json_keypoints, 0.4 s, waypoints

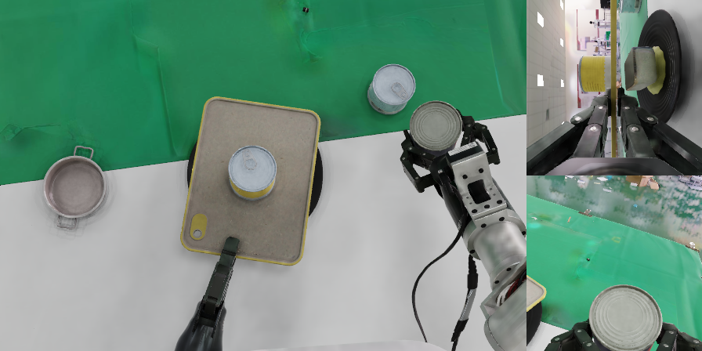R 427 -264 195, 75 2 -67, 21 -96 20, 73. L 298 62 109, 91 -40 -7, -7 3 -100, 7. Camera 197 23 1196, 19 -2 -98, -13 -99 0
{"right": {"points": [338.1, -266.3, 274.6, 417.9, -219.5, 185.2, 437.1, -308.5, 204.0]}, "left": {"points": [188.8, 110.1, 117.4, 297.4, 62.2, 95.2, 299.2, 61.4, 122.1]}}

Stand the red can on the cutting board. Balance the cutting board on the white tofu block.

{"right": {"points": [339.0, -265.0, 275.5, 426.9, -223.7, 195.3, 429.5, -300.5, 195.3]}, "left": {"points": [188.2, 105.8, 109.2, 296.1, 57.2, 86.8, 297.9, 56.2, 106.9]}}
